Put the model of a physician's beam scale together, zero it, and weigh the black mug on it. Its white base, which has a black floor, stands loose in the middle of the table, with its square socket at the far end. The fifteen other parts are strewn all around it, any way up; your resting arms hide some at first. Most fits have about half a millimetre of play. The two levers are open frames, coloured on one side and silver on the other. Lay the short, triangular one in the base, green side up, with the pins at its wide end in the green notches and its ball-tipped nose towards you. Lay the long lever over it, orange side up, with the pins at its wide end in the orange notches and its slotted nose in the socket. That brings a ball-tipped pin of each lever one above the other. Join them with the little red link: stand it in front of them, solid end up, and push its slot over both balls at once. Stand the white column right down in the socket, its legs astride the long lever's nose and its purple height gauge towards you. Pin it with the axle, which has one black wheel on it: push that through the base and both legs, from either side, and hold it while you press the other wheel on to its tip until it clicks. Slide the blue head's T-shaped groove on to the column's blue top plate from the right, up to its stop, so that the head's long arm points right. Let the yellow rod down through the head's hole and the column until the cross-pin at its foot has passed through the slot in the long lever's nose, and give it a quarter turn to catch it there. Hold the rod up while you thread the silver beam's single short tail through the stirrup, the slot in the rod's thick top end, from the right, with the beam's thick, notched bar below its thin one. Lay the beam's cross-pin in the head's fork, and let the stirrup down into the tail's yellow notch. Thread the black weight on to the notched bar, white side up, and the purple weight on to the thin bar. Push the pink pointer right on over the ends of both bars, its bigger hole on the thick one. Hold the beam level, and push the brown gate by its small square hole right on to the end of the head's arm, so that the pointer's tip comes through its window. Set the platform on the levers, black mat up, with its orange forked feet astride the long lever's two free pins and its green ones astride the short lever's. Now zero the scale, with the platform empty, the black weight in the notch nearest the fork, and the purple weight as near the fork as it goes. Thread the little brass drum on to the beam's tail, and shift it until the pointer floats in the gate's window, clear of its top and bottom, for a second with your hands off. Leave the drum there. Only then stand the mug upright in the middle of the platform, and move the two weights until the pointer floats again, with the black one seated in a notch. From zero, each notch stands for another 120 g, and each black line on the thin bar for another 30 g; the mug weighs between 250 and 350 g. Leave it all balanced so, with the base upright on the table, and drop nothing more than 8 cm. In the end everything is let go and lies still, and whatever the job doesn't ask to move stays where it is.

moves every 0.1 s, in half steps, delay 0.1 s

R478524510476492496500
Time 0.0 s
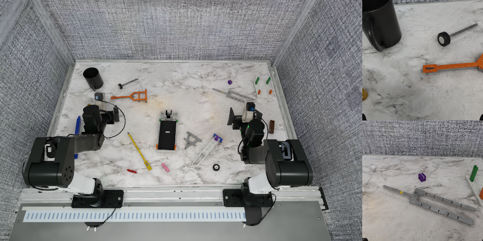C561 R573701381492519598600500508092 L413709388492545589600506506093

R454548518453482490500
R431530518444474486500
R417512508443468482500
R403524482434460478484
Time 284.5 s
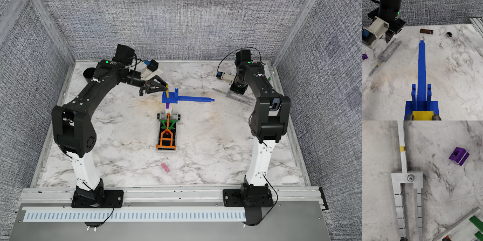C561 R573708416509595530540469586028 L491667389593537495495497400015

R503512491492498498500
R502514492492498498500
R501510494
R502504499
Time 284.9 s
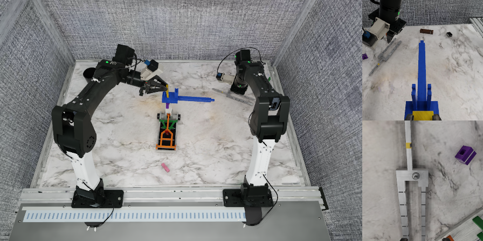C561 R573709415509596527539472588028 L491667389593537495495497400015

hold
hold
hold
R506522513504502500500
R511542524
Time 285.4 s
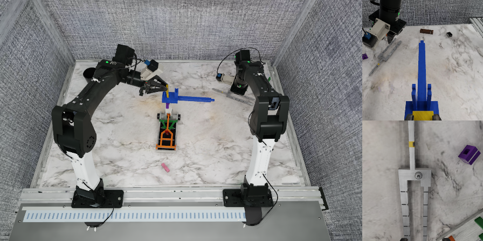C561 R573710414509596526538473588028 L491667389593537495495497400015

R512544523
R513554516
R510550512
R505538508
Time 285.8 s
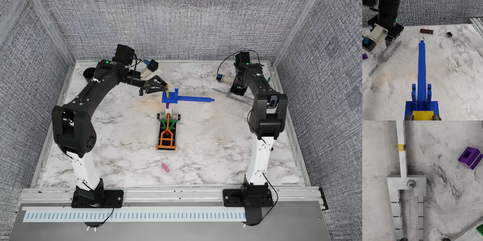C561 R574715418510596527539472588028 L491667389593537495495497400015

R504536507
R505536504
R504530502
R503524498
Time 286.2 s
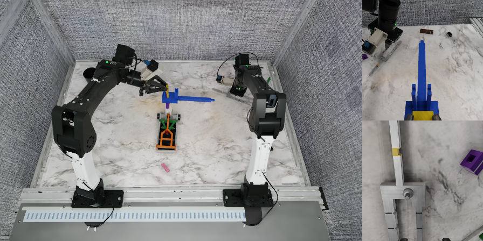C561 R575719419510596528539471587028 L491667389593537495495497400016

R502518496
R502516496
R501514497
R501514494
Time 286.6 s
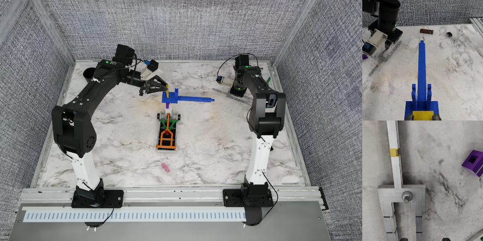C561 R575720419510595528539470587028 L491667389593537495495497400016

R502520499
R502522503
R504520509
R504518509
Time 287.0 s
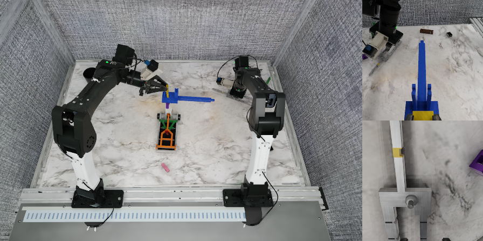C561 R576723419510596527539471588028 L491667389593537495495497400016

R501516509
R501512509
R500510507
R500508504
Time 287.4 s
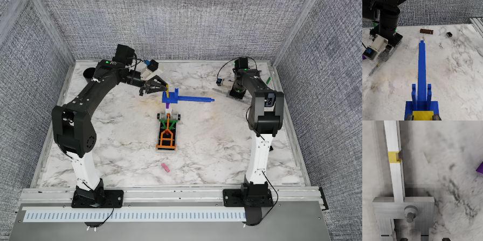C561 R576725420510596527539471587028 L491667389593537495495497400016

R501506502
R500504500
hold
hold
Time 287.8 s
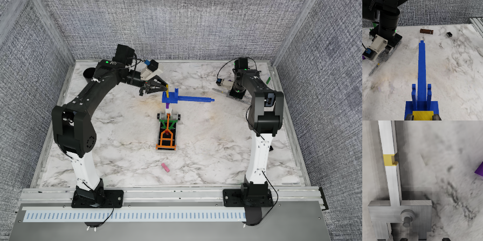C561 R576726420510596528539471587028 L491667389593537495495497400015

R500504500
hold
hold
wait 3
R500498500500500500472
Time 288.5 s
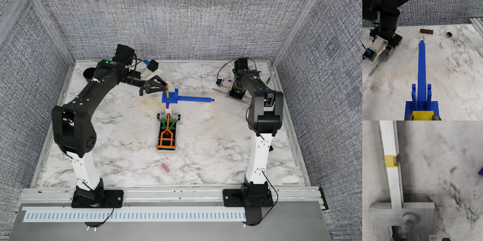C561 R576726420510596527539471587028 L491667389593537495495497400015

R500498500500500500472
R500498500500500500490
hold
hold
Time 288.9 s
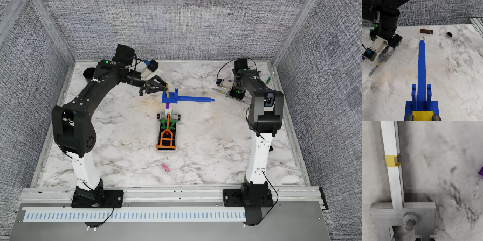C561 R576726420510596527539471587005 L491667389593537495495497400015

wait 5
R499472503503500498496
R502448506507500496496
R489408490517496494496
R475370476531492489496
R463332462543488486496
R451306465554484484496
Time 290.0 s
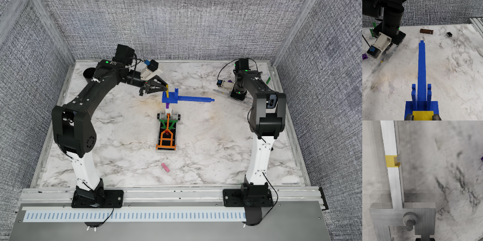C561 R576720415513595529537469587005 L491667389593537495495497400015

R447304473561482484496
R451316468560484483496
R457324466560486483496
R459322469564488480496
